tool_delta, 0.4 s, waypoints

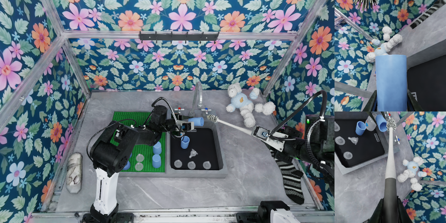R 345 534 322, -23 69 69, 39 -58 71, 19. L 124 706 517, 93 22 31, 8 68 -72, 38. Camera 856, 1 77 63, 100 -1 0

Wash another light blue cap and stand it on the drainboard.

R498501505500492486481 L511485499495515517490
